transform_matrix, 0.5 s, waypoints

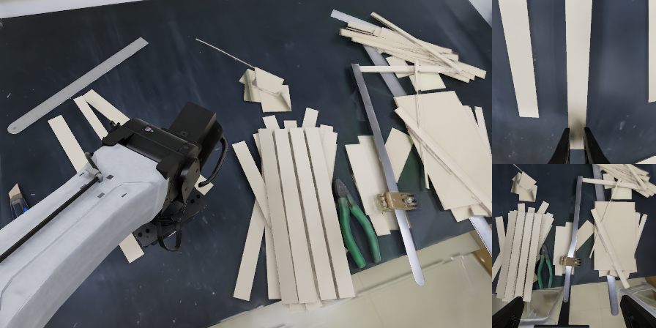R 273 -346 304, 46 1 -89, 2 -100 0, 95. L 311 93 49, 7 8 -99, 44 -89 -4, 15. Camera 138 59 599, 41 -19 -89, -20 -97 11
right matrix: 0.886 0.017 0.464 0.273 0.015 -1.000 0.008 -0.346 0.464 0.000 -0.886 0.304; gripper: 0.095
left matrix: 0.893 0.445 0.067 0.311 0.440 -0.895 0.078 0.093 0.094 -0.040 -0.995 0.049; gripper: 0.015

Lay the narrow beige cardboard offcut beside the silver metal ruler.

right matrix: 0.885 0.017 0.465 0.273 0.015 -1.000 0.008 -0.346 0.465 0.000 -0.886 0.304
left matrix: 0.974 -0.184 0.133 0.447 -0.212 -0.948 0.237 0.207 0.083 -0.259 -0.962 0.067; gripper: 0.010
